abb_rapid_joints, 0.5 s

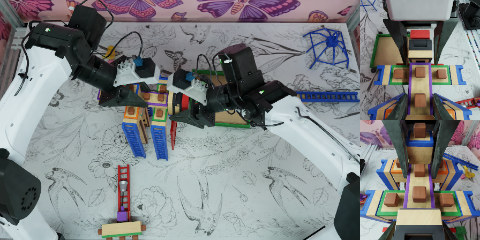R joints 29 98 74 -22 -45 -36, 324 13 209, 8 86 -51, 100 -10 -1, 54. L joints -16 108 105 -78 44 76, 334 84 241, -8 -70 -71, -99 11 1, 34. Camera 3 2 866, 40 0 -92, 0 -100 0
T_ROB_R: MoveAbsJ [28.9,97.7,73.7,-22.4,-45.0,-36.4], vmax, fine, tool0;
T_ROB_R: g_MoveTo 54.4;
T_ROB_L: MoveAbsJ [-16.0,107.5,104.9,-77.7,44.4,76.3], vmax, fine, tool0;
T_ROB_L: g_MoveTo 33.7;

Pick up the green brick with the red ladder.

T_ROB_R: g_MoveTo 55.4;
T_ROB_L: MoveAbsJ [-16.0,107.2,104.2,-77.0,44.8,76.3], vmax, fine, tool0;
T_ROB_L: g_MoveTo 61.5;
